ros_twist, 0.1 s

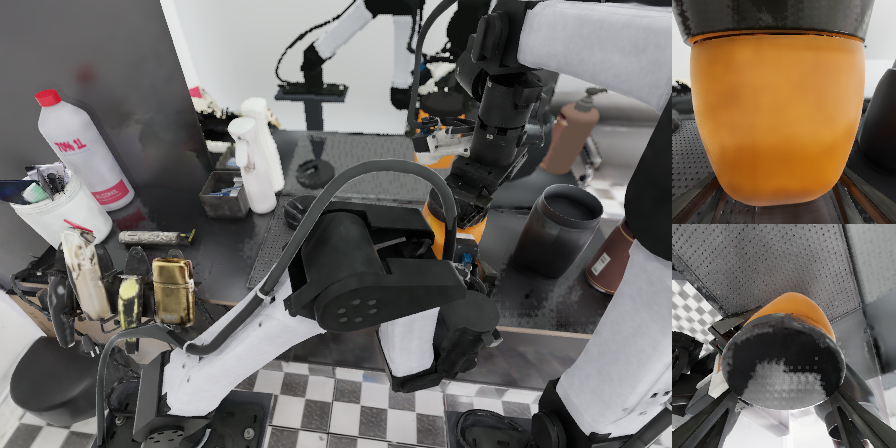R 307 -158 163, -2 -1 -100, 83 -56 -1, 89. L 295 -133 52, 100 -6 -3, -7 -100 -2, 90. Camera -105 -2 539, 69 10 -72, 10 -99 -4

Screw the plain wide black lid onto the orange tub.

right_twist: {linear: {x: -0.013, y: 0.011, z: -0.008}, angular: {x: -0.01, y: 0.00, z: -0.71}}
right_gripper: {position: 0.079}
left_twist: {linear: {x: 0.000, y: 0.000, z: 0.000}, angular: {x: 0.00, y: 0.00, z: 0.00}}
left_gripper: {position: 0.085}
